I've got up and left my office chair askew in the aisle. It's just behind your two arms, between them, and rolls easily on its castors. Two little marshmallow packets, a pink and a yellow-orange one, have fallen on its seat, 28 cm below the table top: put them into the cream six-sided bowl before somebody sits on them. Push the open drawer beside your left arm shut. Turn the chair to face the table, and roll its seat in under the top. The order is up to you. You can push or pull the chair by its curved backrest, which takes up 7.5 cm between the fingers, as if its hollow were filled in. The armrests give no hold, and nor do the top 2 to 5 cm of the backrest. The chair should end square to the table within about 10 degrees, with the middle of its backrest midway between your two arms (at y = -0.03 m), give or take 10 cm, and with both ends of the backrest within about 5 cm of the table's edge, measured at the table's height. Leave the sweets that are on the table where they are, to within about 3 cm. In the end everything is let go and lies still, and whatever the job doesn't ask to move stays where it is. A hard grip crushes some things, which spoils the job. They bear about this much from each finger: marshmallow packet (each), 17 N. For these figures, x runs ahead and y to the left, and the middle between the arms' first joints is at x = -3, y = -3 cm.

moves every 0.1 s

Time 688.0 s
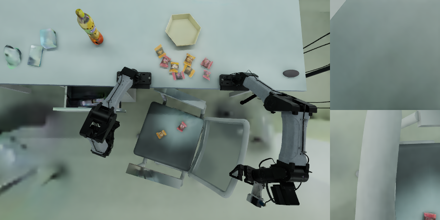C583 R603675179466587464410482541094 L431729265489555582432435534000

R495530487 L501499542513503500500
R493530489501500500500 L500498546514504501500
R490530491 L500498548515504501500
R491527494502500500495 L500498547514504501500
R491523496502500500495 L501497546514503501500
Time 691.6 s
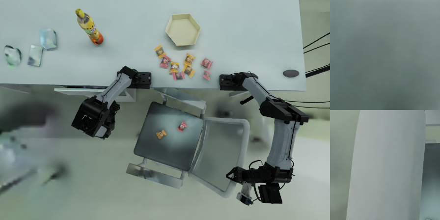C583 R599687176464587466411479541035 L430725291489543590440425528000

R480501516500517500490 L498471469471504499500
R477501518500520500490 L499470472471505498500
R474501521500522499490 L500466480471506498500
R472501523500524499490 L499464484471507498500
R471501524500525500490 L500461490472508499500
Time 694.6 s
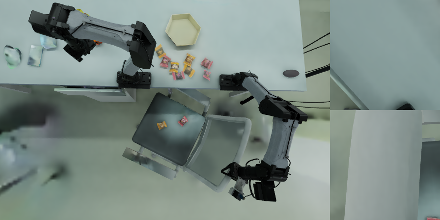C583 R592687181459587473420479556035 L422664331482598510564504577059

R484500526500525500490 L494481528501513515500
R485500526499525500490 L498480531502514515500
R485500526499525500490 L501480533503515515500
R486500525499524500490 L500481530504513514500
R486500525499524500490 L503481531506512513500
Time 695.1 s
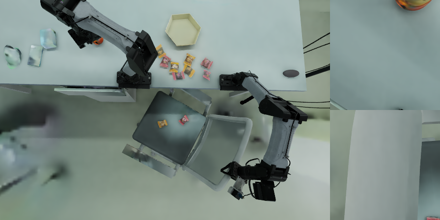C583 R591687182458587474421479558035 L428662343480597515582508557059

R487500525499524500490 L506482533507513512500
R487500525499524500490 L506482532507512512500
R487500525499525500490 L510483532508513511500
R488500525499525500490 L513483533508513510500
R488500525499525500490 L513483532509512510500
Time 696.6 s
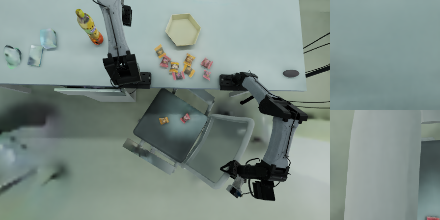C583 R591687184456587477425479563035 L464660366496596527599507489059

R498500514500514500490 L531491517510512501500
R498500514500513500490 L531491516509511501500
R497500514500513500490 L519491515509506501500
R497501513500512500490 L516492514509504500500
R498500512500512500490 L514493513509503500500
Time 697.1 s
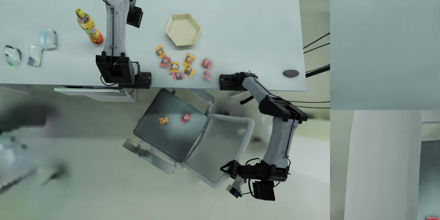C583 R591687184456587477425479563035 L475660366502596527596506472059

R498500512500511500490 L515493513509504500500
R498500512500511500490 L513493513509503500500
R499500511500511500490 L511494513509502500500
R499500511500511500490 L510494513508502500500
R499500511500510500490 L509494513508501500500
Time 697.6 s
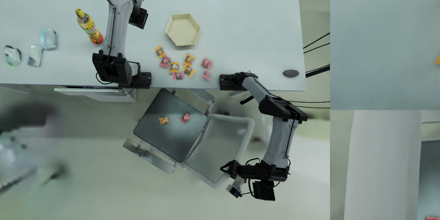C583 R591687184456587477425479563035 L481660366505596526593505465059

R499500510500510500490 L509494513508501500500
R499500509499510500490 L509494513509501500500
R499500509499509500490 L507494514509500500500
R499500508499509500490 L503494514509499500500
R499500508499509500490 L501493515509498500500
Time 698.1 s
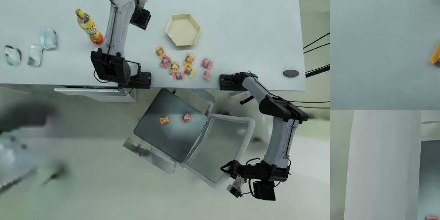C583 R591687185456587478425479563035 L483660365506597525592505461059

R498500508499509500490 L501493515509498500500
R497500507499508500490 L501493515509498500500
R496500506499508500490 L501493515509498500500
R496500505499507500490 L501493514509498499500
R495500505499506500490 L501494513508499499500
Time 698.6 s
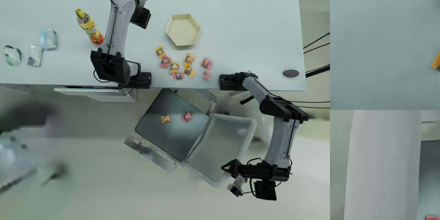C583 R592687186455587479427478565035 L483660367505596529592506462059

R496500503499505500490 L501495509506499499500
R497500502499504500490 L500497505504499500500
R496500502499504500490 L500499502
R496500501499503500490
R497500501499503500490
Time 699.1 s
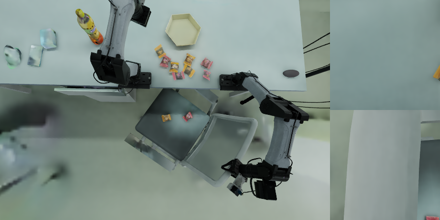C583 R592687186455587480429478567035 L483658369505594534593508464059

R497500500 L500502499
R497500500 L500502499
R497500500 L500502499
R497500500
R497500499
R497500499
R497500499
R498500499 L515501501498501498500
R499500499499500500490 L530501502496501496500
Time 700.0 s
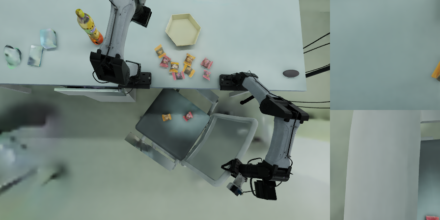C583 R592687187455587481429478567035 L486659369506594532592507462059

R500501499 L542501505494501495500
R500501499500499500490 L532497507496498495500
L533494505497496495500
L536494502497496495500
L545496500495497495500
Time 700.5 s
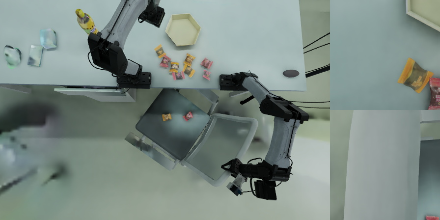C583 R592687187454587481430478568035 L501661369511596525591501458059

L533497501496496496500
L532498498496495497500
L535497494496495497500
L543498492495497497500
L532499494496496498500
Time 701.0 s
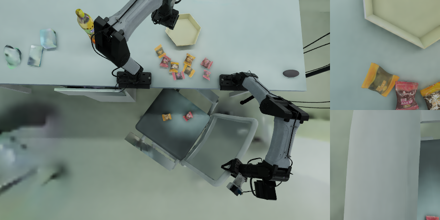C583 R592687187454587481430478568035 L516662366513597518591496458059

L530500492496495498500
L532500488496495498500
L540500485495497498500
L531500489496496499500
L529501487496496499500
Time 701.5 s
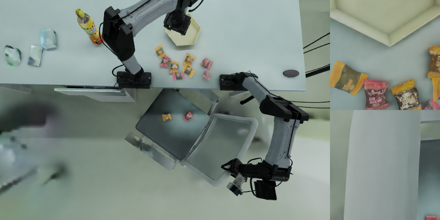C583 R592687187454587481430478568035 L529664361512598513591494459059

L530502483496496499500
L536503478496497500500
L529502484496496500500
L527503483496496500500
L527503479496496500500
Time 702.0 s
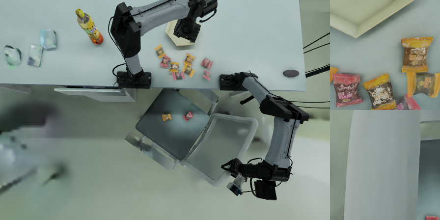C583 R592687187454587481430478568035 L540666352511599509591493460059

L532504473496497501500
L526504478497497501500
L523505478497496501500
L522506476497496501500
L527507470497496502500
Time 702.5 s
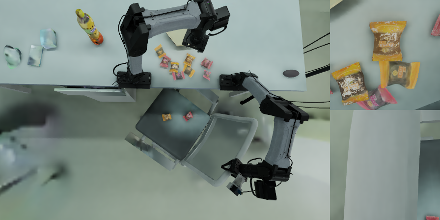C583 R592687187454587481430478568035 L550669341510599506591493460059

L522506476497497501500
L520507476497496502500
L518507473497496502500
L521509467497497503500
L517508472498498503500
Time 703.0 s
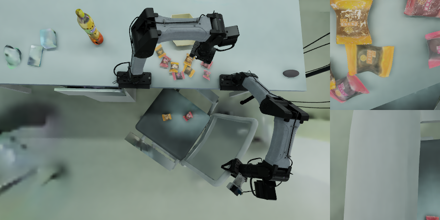C583 R592687187454587481430478568035 L559673329508600504591494460059

L515509472498497503500
L514510471498497503500
L516512465498498503500
L513511471499498503500
L511512472499498503500
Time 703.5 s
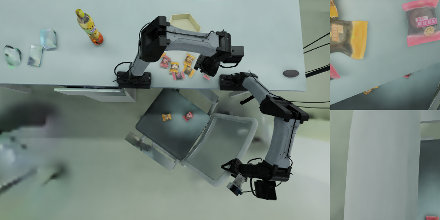C583 R592687187454587481430478568035 L564678316505600502591496459059

L510512470499497503500
L512514464499498503500
L510512471499498502500
L508514472499498503500
L506515471499498503500
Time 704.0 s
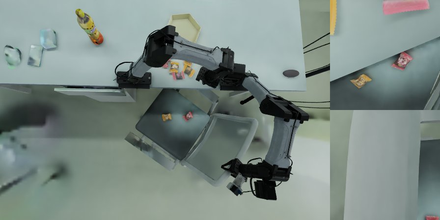C583 R592687187454587481430478568035 L568683303503600502591498459059

L507518465500499503500
L505516470500499503500
L504517470500499503500
L504518471500499503500
L504522467500500503500
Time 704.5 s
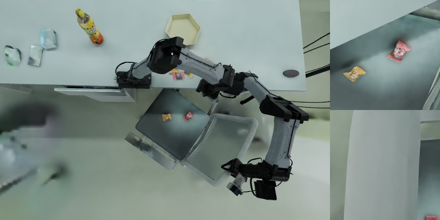C583 R592687187454587481430478568035 L569690290501600502590500457059

L503519472
L502523474500501503500
L503526475500501502500
L503531472500503502500
L501527477500503502500
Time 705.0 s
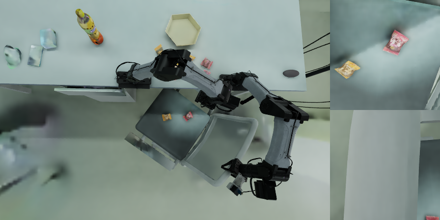C583 R592687187454587481430478568035 L570699278500600502588501453059

L501531481500504502500
L502536485500504502500
L500545485501506503500
L497541488502506504500
L496542489501507504500
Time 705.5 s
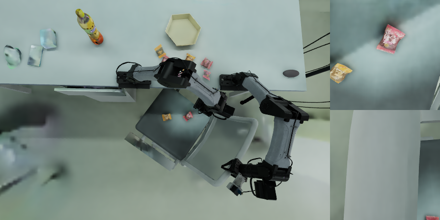C583 R592687187454587481430478568035 L571711270501600502585500448059

L498542490501508503500
L499547490501510503500
L497542492501509504500
L495543493501509503500
L495544493501510503500
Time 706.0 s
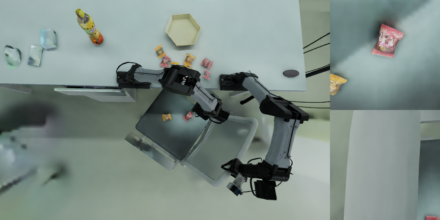C583 R592687187454587481430478568035 L572725266501600502580500440059

L496549493501511503500
L495543495501509503500
L494543496501509503500
L496543497501510502500
L495548497501511503500
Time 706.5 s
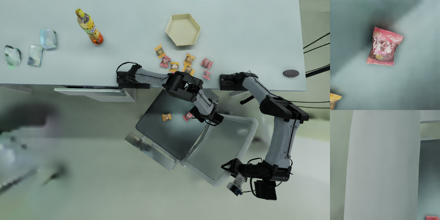C583 R592687187454587481430478568035 L572740263501600502574500433059

L493544499502509503500
L493538499501508503500
L496530498500508502500
L496527499500507501500
L495527500501507502500
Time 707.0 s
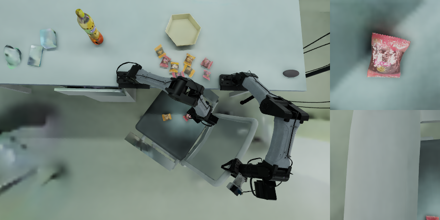C583 R592687187454587481430478568035 L571751262501600502569501427059

L494524501501506503500
L493522502501505503500
L494519502501505503500
L495517501501504503500
L494517501501504503500
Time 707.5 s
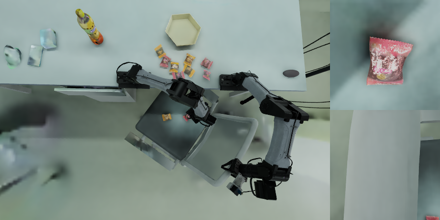C583 R592687187454587481430478568035 L570756262501600502566501425059

L494518501501504503500
L494515501501504503500
L495512501501503503500
L495509501501503503500
L496508501501502503500
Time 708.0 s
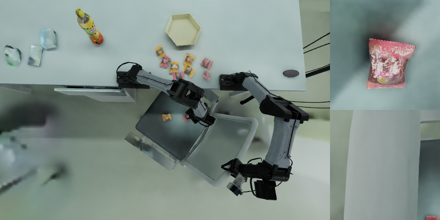C583 R592687187454587481430478568035 L570758262501600502565501424059

L495508502501502503500
L495508502501502503500
L494507503501502503500
L494505502501501503500
L496502502
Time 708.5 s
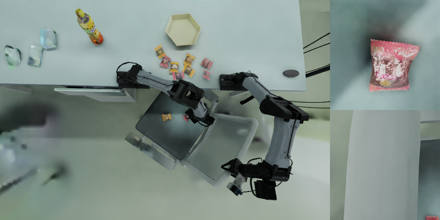C583 R592687187454587481430478568035 L569761262499600502563502423059

L498500501
hold
hold
hold
hold
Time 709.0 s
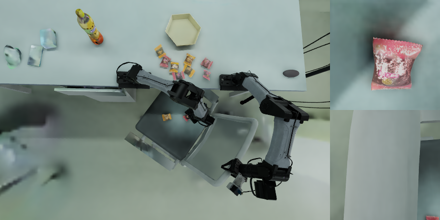C583 R592687187454587481430478568035 L569761262498600503563503423059

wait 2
L506513498500505499500
L512527495500509499500
L511538495500510499500
L506542498500509500500
L502536501500506500500
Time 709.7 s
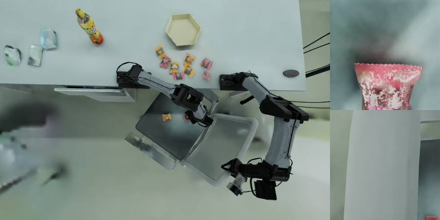C583 R592687187454587481430478568035 L570773261497600503556504417059

L505530500499503498500
L507521498499501497495
L508515497499500497495
L508507497499500497495
L507502498499500497495
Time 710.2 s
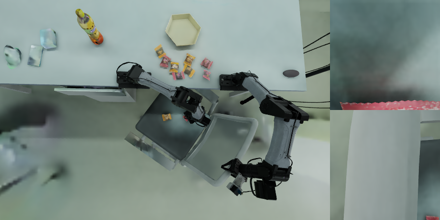C583 R592687187454587481430478568035 L570781261496600504555505417053

L506500499499500497495
L506499499499500497495
L506499499499500498495
L505499499499500498495
L504499500499500498495
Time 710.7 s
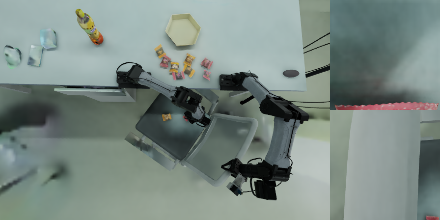C583 R592687187454587481430478568035 L571781261498600503555504416045

L503499500500500499495
L501500500500500499495
L500500501500500500495
L500499501500500500495
L499499501500500500495
